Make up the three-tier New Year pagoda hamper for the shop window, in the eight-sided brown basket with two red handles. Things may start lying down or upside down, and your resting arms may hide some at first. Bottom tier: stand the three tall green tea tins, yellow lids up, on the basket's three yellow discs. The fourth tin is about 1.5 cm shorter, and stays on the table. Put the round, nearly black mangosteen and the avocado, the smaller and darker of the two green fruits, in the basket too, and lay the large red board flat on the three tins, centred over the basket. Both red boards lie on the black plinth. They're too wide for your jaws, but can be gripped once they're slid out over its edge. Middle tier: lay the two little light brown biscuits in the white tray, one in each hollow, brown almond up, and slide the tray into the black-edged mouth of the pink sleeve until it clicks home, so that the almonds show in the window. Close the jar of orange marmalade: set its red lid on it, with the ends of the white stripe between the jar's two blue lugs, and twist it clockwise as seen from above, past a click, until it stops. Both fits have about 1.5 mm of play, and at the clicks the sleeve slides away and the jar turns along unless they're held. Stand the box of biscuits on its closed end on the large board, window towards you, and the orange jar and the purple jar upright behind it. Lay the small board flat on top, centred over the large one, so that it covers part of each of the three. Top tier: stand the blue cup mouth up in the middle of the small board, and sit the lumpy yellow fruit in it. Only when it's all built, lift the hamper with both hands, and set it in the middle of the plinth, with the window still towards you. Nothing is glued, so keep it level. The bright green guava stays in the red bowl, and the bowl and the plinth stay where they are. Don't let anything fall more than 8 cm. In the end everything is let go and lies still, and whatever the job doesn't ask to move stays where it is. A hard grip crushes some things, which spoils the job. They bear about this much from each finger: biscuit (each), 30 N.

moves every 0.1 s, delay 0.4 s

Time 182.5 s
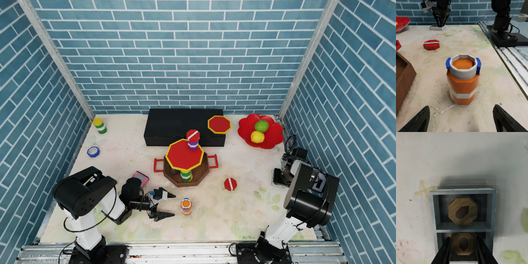C551 R598717356506596526597500476029 L480709322596526499499500400074

hold
hold
hold
R499493499
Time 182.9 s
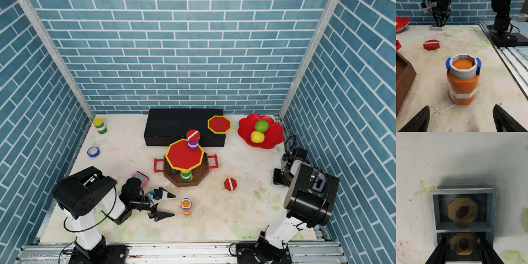C551 R598717356506596526597500475038 L480709322596526499499500400074

R499486498499500501500
R497478498499499501500
R497470500500498501500
R495463501503495502500
R491461500505492503500
R479459502513482505500
R468457506520473506500
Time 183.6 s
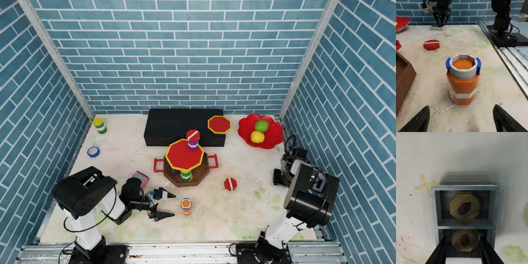C551 R597717354505597523597501475038 L480709322596526499499500400074

R455465504525466506500
R445476499525462507500
R440486495525460507540
R439488497526459506540
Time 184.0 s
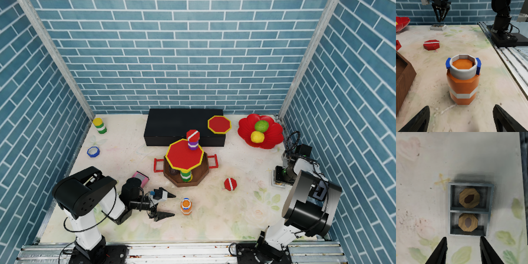C551 R595706354502596530599504483038 L480709322596526499499500400074

R440487498528459506528
R440486499529460506507
R441489499528461507500
R441492498528461507500
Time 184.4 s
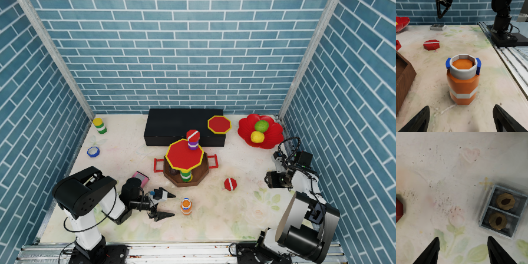C551 R582702350484587546598510516066 L480709322596526499499500400074

R443494499527463507500
R446494499527464507500
R459498505522473506500
R472505509515481504500
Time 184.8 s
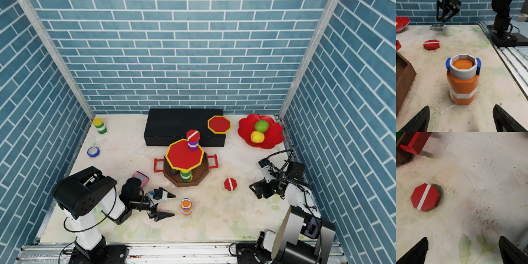C551 R567703346461575553586509551083 L480709322596526499499500400074

R482509508508489503500
R486510506503494502500
R489504504503496502500
R492499503503497502500
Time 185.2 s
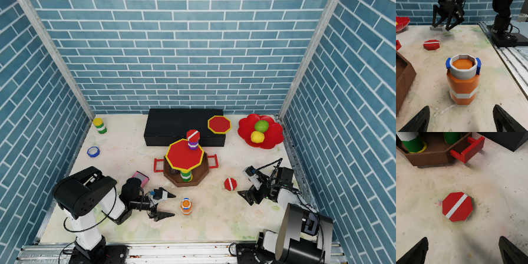C551 R554706344443565550568503573083 L480709322596526499499500400074

R495495503503498501500
R495495502502498502500
R495496501
R495496500
